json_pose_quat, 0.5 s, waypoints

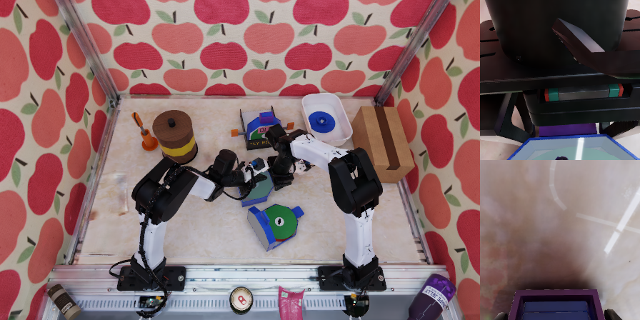R 334 -88 23, -5 15 -99, -97 -26 1, 62. L 328 -46 54, 23 -88 -41, -97 -24 -4, 0. Camera -141 50 963, 51 -1 -86, 0 -100 1
{"right": {"position": [0.334, -0.088, 0.023], "rotation": [0.045, -0.790, 0.608, 0.068], "gripper": 0.062}, "left": {"position": [0.328, -0.046, 0.054], "rotation": [0.322, 0.653, -0.527, 0.438], "gripper": 0.000}}

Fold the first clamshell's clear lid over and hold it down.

{"right": {"position": [0.335, -0.103, 0.025], "rotation": [0.080, -0.780, 0.611, 0.104]}, "left": {"position": [0.321, -0.043, 0.048], "rotation": [0.322, 0.669, -0.528, 0.413]}}
